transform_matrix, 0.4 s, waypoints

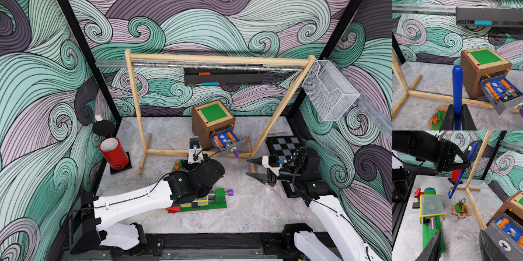R 208 -132 280, 27 95 -15, 94 -23 23, 43. L 275 74 301, 97 9 -22, 10 -99 2, 9. Camera -128 68 888, 65 0 -76, -1 -100 0
right matrix: -0.185 0.944 0.273 0.208 0.207 -0.234 0.950 -0.132 0.961 0.233 -0.152 0.280; gripper: 0.043
left matrix: 0.218 0.099 0.971 0.275 0.046 -0.995 0.091 0.074 0.975 0.025 -0.221 0.301; gripper: 0.009

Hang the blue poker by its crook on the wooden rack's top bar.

right matrix: -0.616 0.758 0.215 0.126 0.320 -0.009 0.947 -0.098 0.720 0.652 -0.237 0.294; gripper: 0.044
left matrix: 0.610 -0.140 0.780 0.149 -0.046 -0.989 -0.142 0.070 0.791 0.051 -0.609 0.299; gripper: 0.000
